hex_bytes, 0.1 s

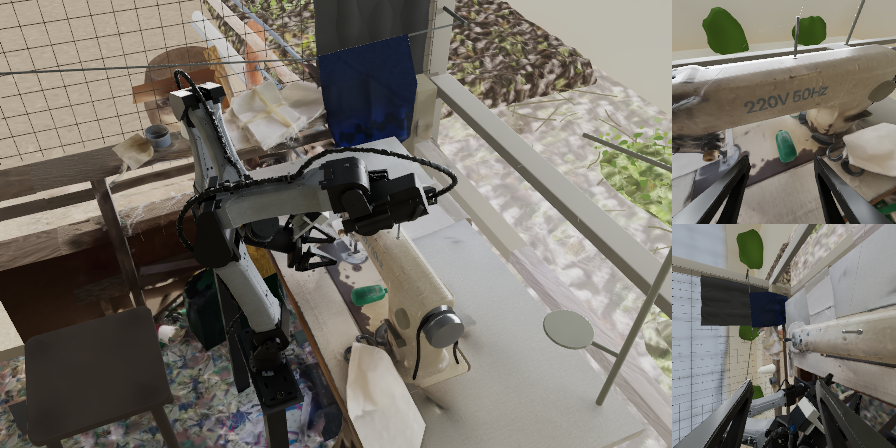R 76 748 936, 15 42 90, 14 89 -44, 65. L -14 936 972, 93 35 5, 5 1 -100, 65. Camera 1100, 0 66 75, 100 0 0

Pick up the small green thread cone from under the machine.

8008008008008008004C578A8008358117F8810508
